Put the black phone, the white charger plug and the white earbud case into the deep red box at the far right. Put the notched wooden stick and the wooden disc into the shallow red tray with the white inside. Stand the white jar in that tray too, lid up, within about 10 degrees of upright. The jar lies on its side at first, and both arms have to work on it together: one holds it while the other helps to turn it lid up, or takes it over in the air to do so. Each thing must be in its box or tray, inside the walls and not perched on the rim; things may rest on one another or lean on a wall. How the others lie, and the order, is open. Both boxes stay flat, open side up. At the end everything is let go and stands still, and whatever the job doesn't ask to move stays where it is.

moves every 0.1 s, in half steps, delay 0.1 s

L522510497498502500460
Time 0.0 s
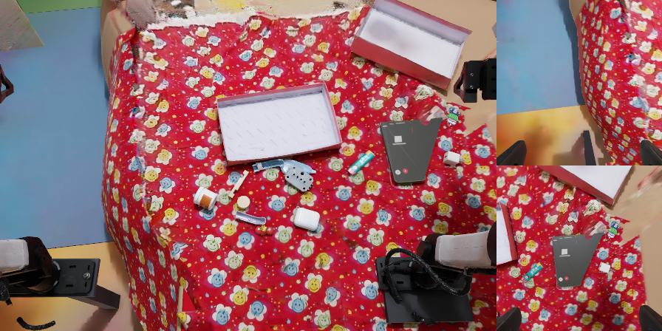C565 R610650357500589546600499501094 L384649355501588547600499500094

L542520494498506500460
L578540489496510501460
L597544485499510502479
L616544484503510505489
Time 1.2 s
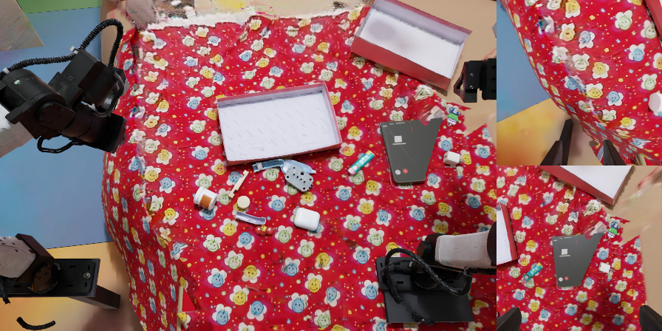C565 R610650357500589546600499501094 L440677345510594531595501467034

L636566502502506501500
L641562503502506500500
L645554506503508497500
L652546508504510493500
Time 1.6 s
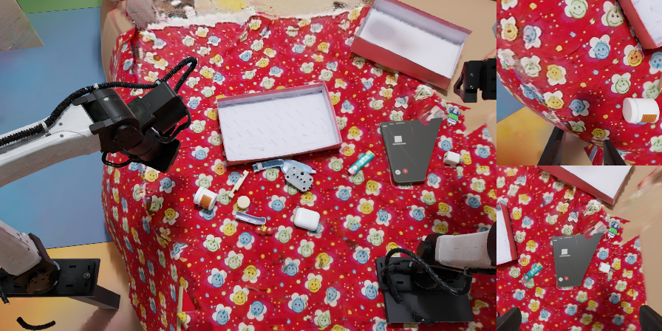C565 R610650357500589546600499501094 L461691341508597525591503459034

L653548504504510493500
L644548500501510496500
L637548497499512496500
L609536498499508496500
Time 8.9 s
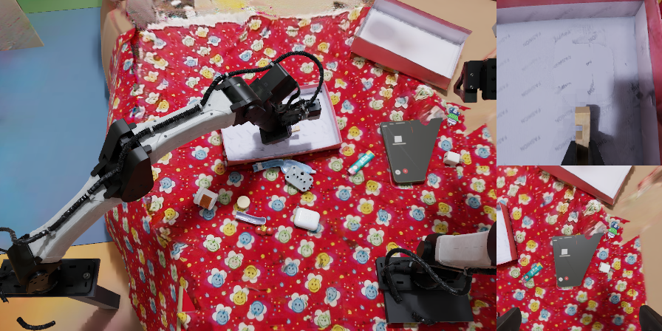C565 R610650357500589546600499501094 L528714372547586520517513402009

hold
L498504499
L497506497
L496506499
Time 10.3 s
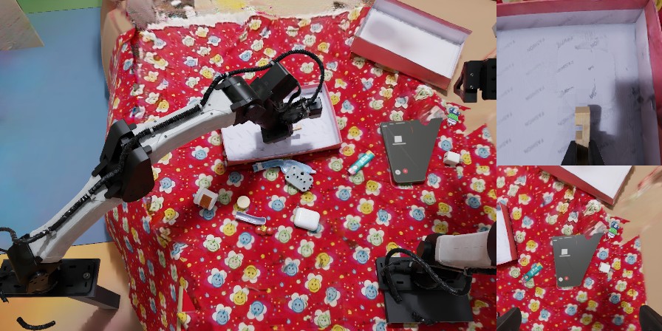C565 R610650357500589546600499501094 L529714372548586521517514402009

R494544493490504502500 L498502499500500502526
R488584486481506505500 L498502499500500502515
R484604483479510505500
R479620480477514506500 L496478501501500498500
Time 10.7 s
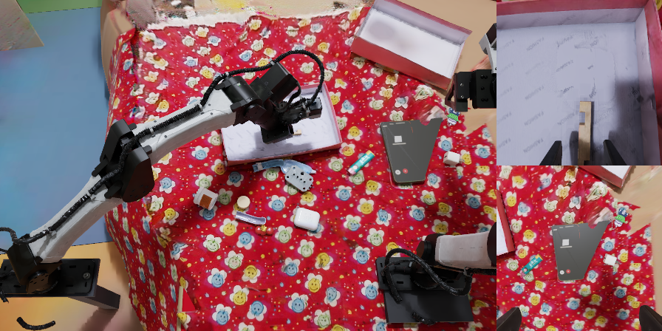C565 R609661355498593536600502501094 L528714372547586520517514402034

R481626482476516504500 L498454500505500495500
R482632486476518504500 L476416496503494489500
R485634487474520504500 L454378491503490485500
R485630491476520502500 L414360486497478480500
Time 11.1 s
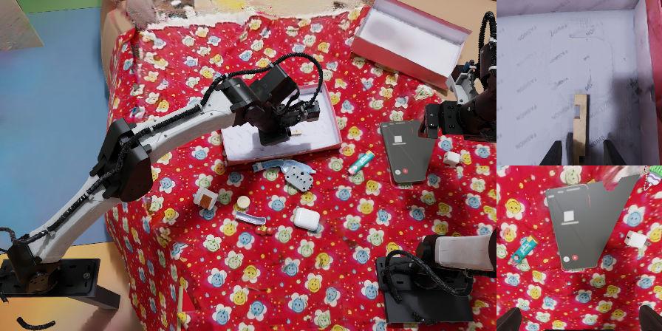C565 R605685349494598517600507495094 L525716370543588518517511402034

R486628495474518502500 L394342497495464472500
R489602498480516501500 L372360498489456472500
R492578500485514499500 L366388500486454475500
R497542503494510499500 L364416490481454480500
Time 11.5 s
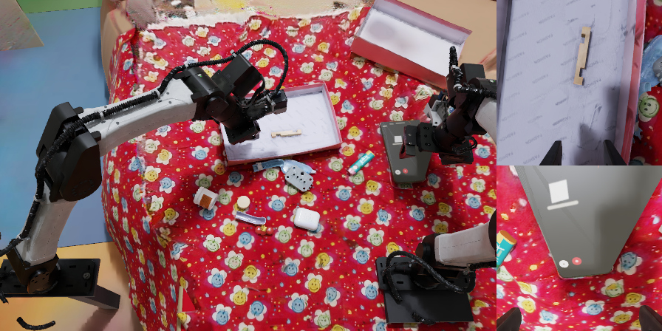C565 R602705346492600502599508488094 L504702365541589517532503405034

R499520502498508499500 L363430478477456483500
R500508500 L359432473475456483500
R499506494 L354430468474456486500
R498506490496504499500 L346434461472456488500
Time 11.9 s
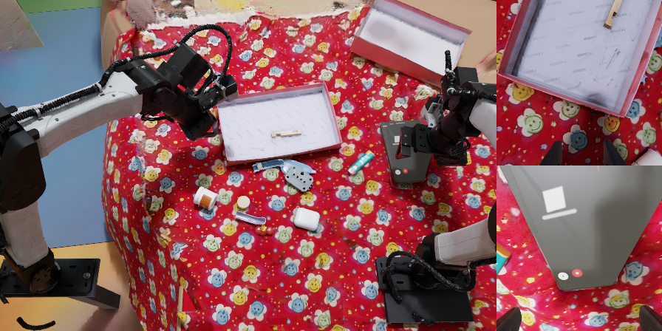C565 R602708348492600503599508486094 L483697364540590516551492414034

R499506488494504499500 L343442454469456491500
R498504490494502499500 L341452446468458494500
R498502492 L340458442466460494500
R499502494 L349464438466464494500
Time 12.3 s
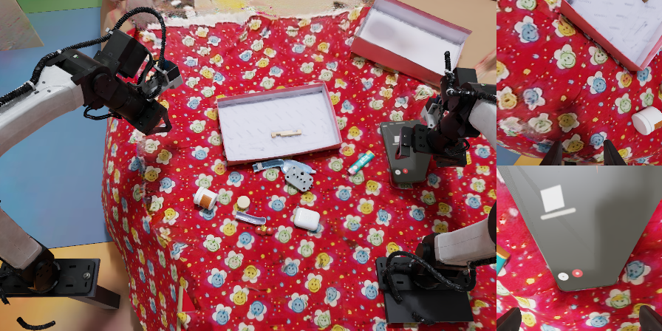C565 R602708348492600502598508484094 L454689361539591513572479434034

R501500496 L359466436466466494500
R503500495 L392470438470476495500
R503500495 L417474440476484496500
R501500496 L456480447485496496500
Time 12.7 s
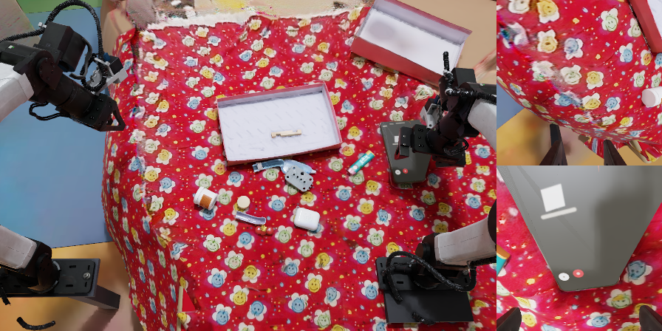C565 R601709348492600502598508484094 L431686358537592508584470455034

R501498496 L481480457492502494500
R501498496 L496482466497504495500
R501498496 L499482471501504494500
L500482475
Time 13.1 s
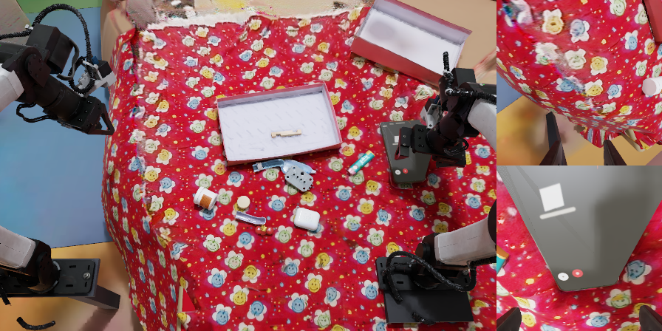C565 R602709348493600502598507484094 L427685355537593503585467458034

L498482476
L497484480
L499492488
L501500494
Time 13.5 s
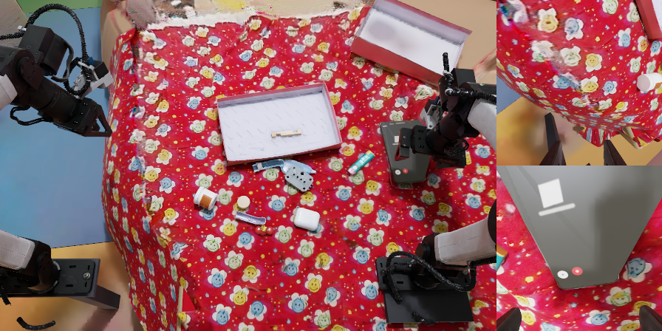C565 R602709347493600501598507484094 L427683352540592505584466457034

L500504498
hold
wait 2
R502524501501500494500
R502548501500500490500
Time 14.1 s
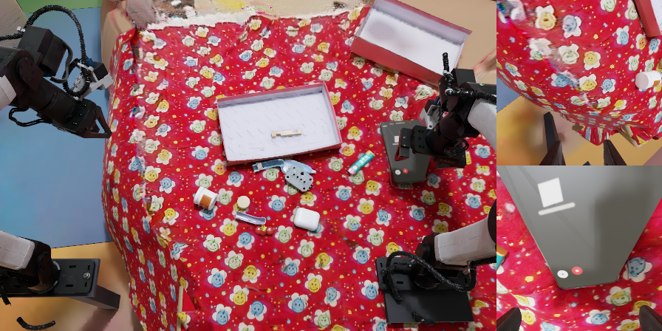C565 R602709347493600501598507484094 L427683352540592504583465457034

R502570501499500488500
R501580506502500489500
R504566516508502492500
R503548522513502495500
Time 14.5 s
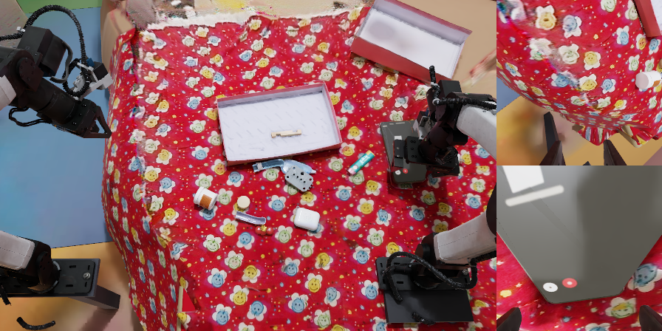C565 R602718344497600495599502485094 L427683352540592504583465457034

R502528524514504497500
R499516523512502499500
R498512517508502500500
R498510511506502499500
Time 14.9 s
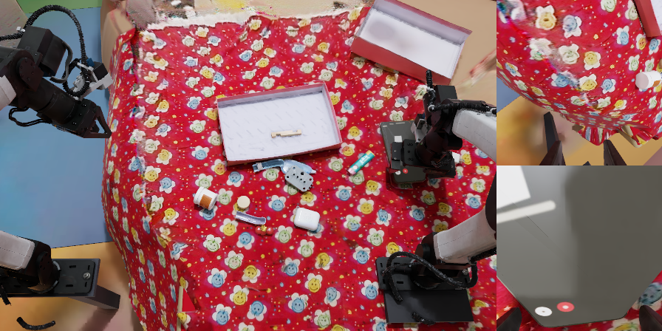C565 R602722345498600497599501485094 L427683352540592504583465457034

R498510509
R498510509506502499500
R498508507
R499506502
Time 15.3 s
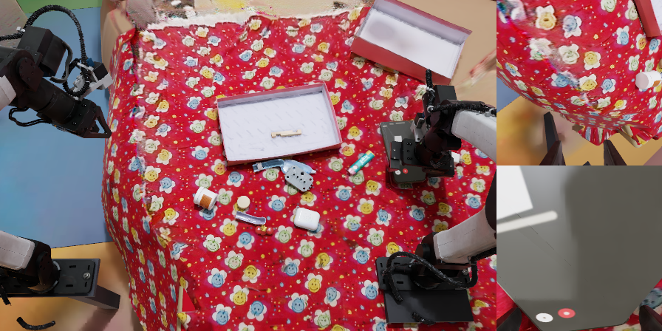C565 R602722346499600499599501485094 L427683352540592504583465457034

hold
hold
hold
hold
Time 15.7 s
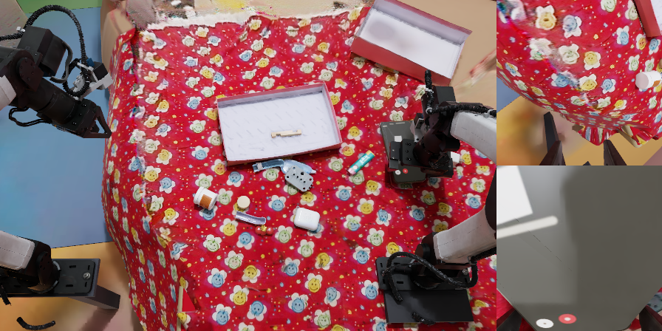C565 R602723347499600501599501484094 L427683352540592504583465457034

hold
R500500498500500500460
R500500498500500500460
R500498500500500500465
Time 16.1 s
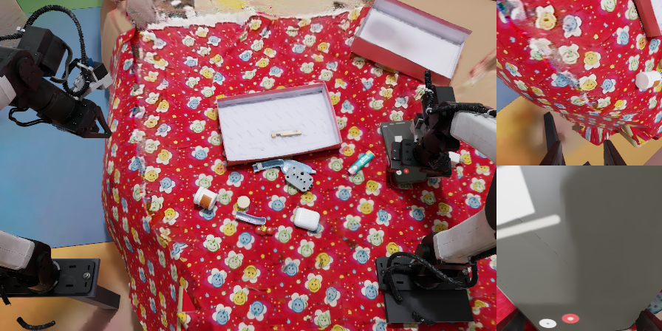C565 R602723347499600501599501484087 L427683352540592504583465457034

R500498500500500500465
R500498500500500500465
hold
R484484494
R467472490
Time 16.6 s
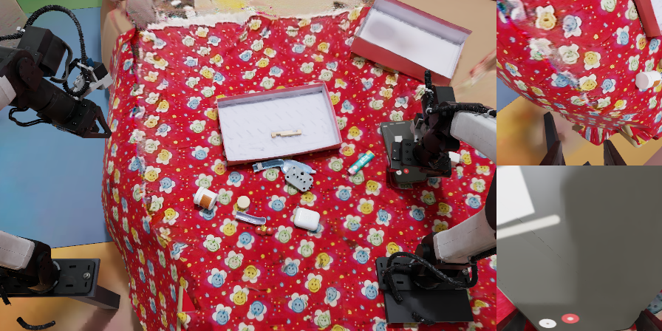C565 R602723347500600501599501484087 L427683352540592504583465457034

R458430488
R460392487
R495368540507486496490
R522366589516464488490
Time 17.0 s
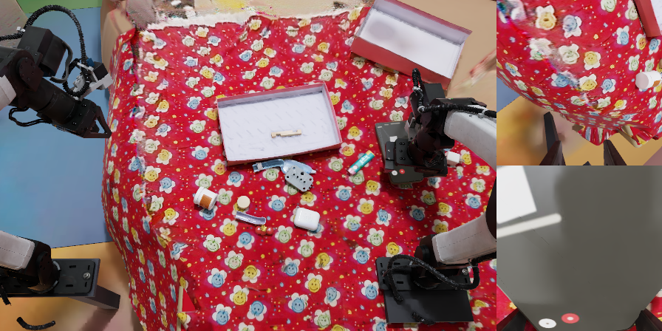C565 R597716346502600499599498486086 L427683352540592504583465457034

R551392625518446479490
R570422635515434470490
R585440638511428462490
R587436646515422461490
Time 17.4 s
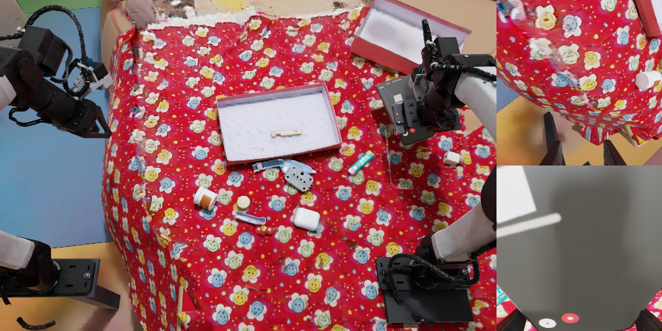C565 R603701366509599511599490507086 L427683352540592504583465457034

R586428656521418460490
R585424662523418459490
R585422671527418458490
R585420681531418459490
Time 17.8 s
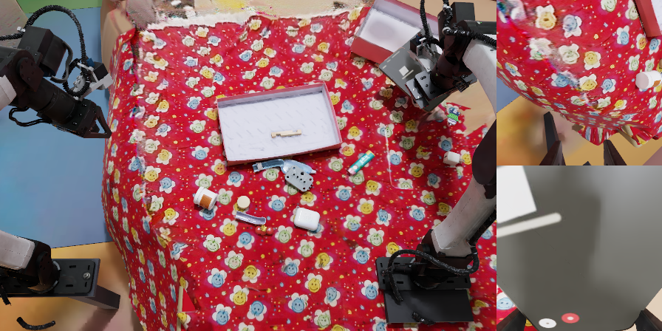C565 R615695388520596521587473541086 L427683352540592504583465457034

R586416685533418459490
R585412687536418460490
R579434680530420464490
R570458670525422469490
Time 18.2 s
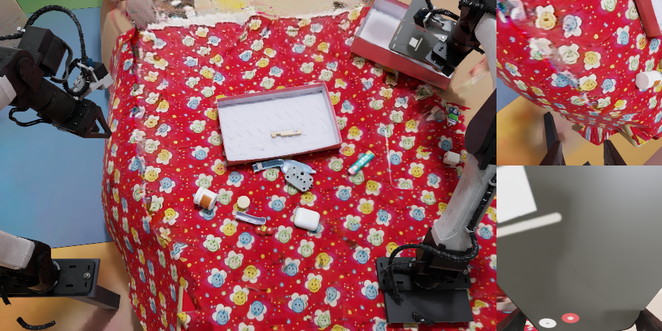C565 R628689413525589539560455565086 L427683352540592504583465457034

R544508621512438481490
R520548575500454492490
R500570533490470500490
R496568526491480506490
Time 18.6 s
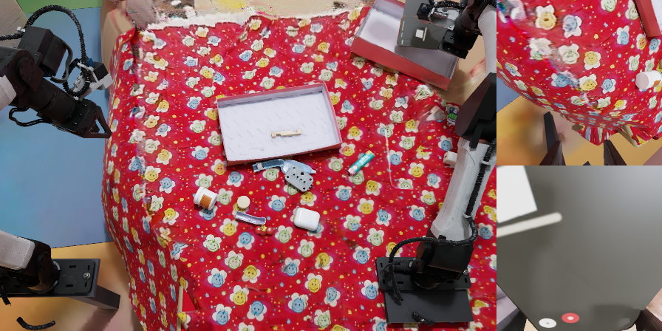C565 R637697430523587544538450578086 L427683352540592504583465457034

R495554522494488508490
R494550516494490510490
R492540510494490510490
R495522512498492509490
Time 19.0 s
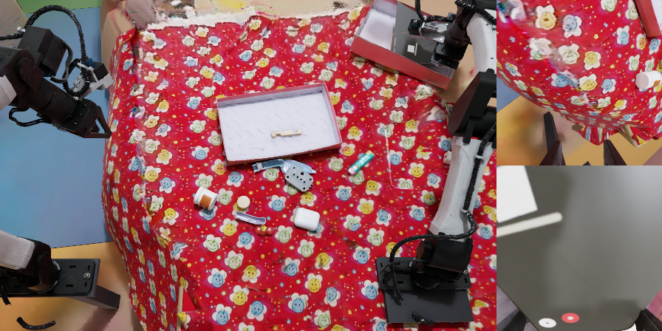C565 R637710431521591537536458583086 L427683352540592504583465457034

R495500512502492508490
R494498510501492506490
R494498510503494505490
R494498510503494505490
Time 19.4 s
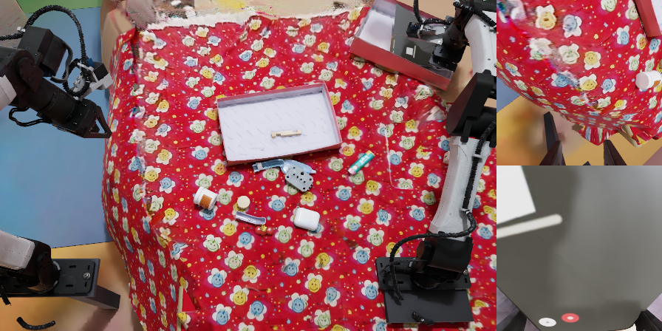C565 R637712431520591536536459584086 L427683352540592504583465457034

R494498510503494505490
R496498509503494505490
R496496509503494505490
R498496507503496505490
R499494504
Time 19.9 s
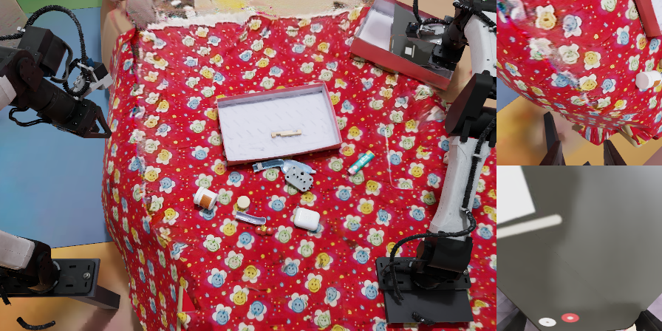C565 R636713432518591537535459585086 L427683352540592504583465457034

R499492502
R500490502
R500490502
R500490502
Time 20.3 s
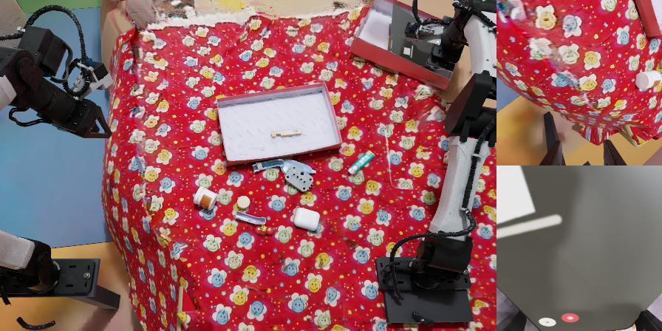C565 R635713432516592537534460585086 L427683352540592504583465457034

R500490502
R500490502
R500490502
R500490502
R500490502
R500492502
R500492502
R500492502
R500492502
R500492502
R502492501
R500492502
R500492502502500500514
R500492502502500500509
R500492502502500500508
R504494501
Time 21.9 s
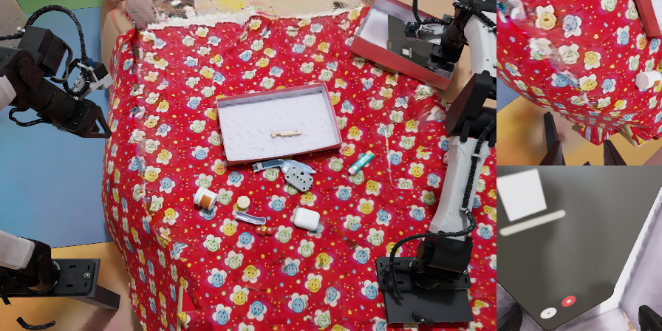C565 R635712432515591537534460585093 L427683352540592504583465457034

R504474499503500497500
R504454499507500496500
R501406498517500494500
R499372494525500492500
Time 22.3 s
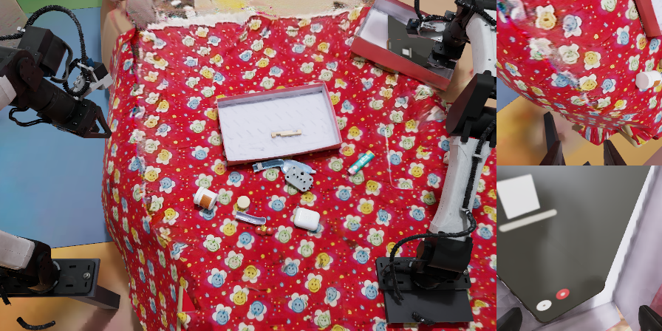C565 R635708433516590540534457584093 L427683352540592504583465457034

R472378462522500497500
R445402433517498502500
R419464404502496510500
R396508402496494515500
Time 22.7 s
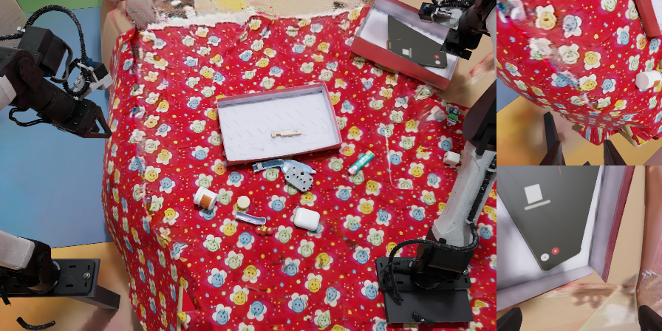C565 R632687423517585550533448578093 L427683352540592504583465457034

R383540399488494519500
R382554395484494520500
R387548392484496520500
R390540387486498520500
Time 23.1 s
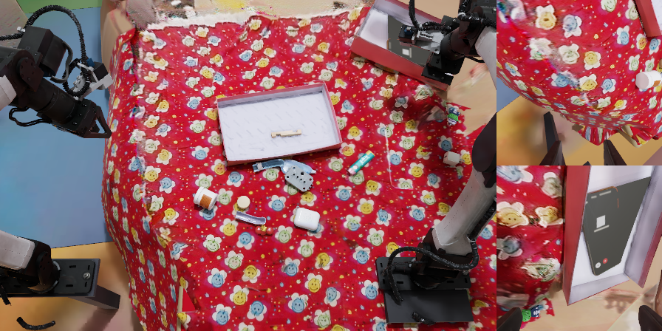C565 R613689404507589545533455583093 L427683352540592504583465457034

R390536385487498522500
R389538381485498522500
R389542381482498521500
R390546379480498521500
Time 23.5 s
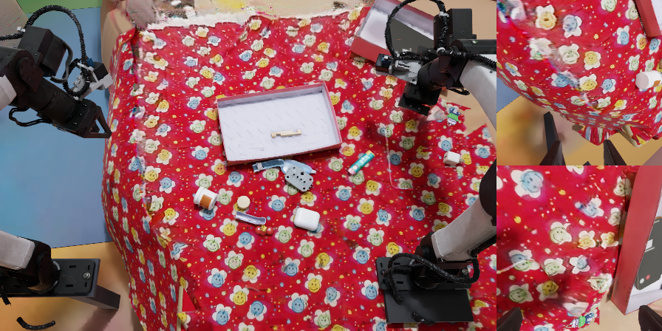C565 R595691384496591541533462586093 L427683352540592504583465457034

R391548374479500522500
R393548372477500522500
R392546370476502520500
R394546367476502518500
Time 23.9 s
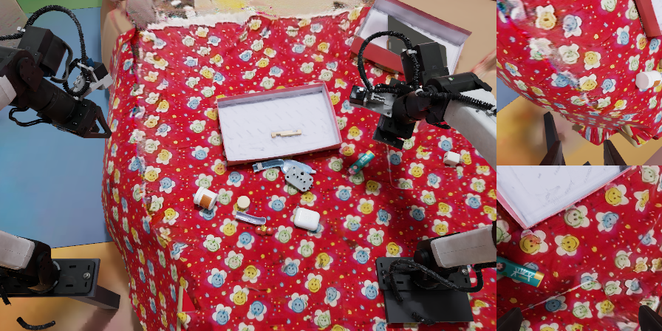C565 R577695365484592535532471590093 L427683352540592504583465457034

R395546367474504519500
R400548368474504519500
R402548369473506517500
R401546372473506517500
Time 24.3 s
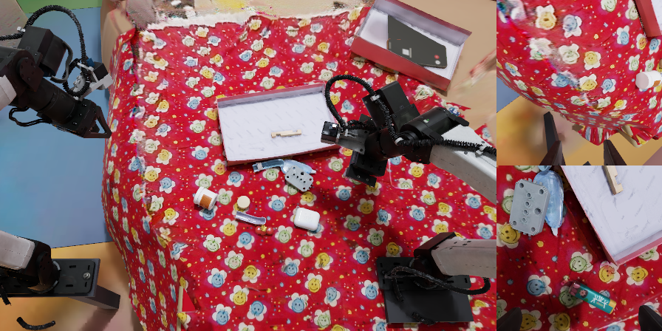C565 R558699343473593526529482594093 L427683352540592504583465457034

R405542381475508514500
R411540390479510513500
R432536416482514511500
R447532437485514508500
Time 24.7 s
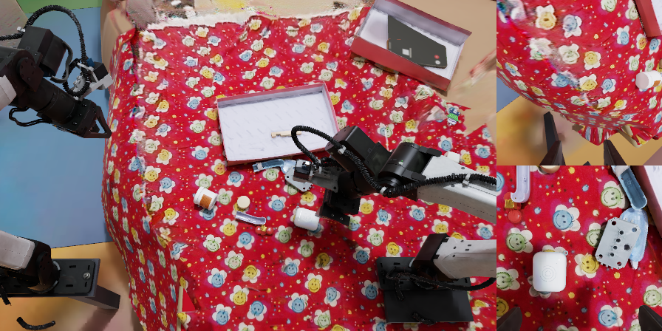C565 R542703322463592515525494597093 L427683352540592504583465457034

R474524471490516502500
R490522492496512499500
R502524500497510495500
R506526501498506492500
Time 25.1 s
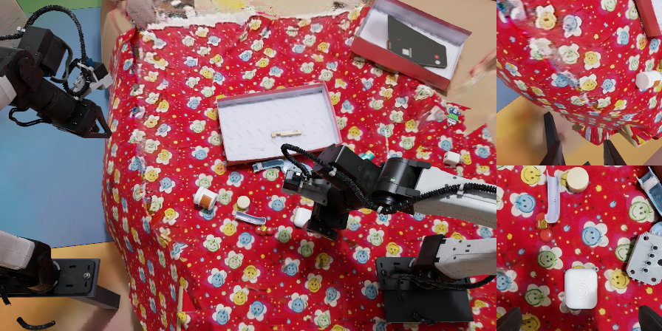C565 R536703317458590512529500596093 L427683352540592504583465457034

R508526500498504490500
R510526500498502490500
R508524500500502490500
R506520499500502492500
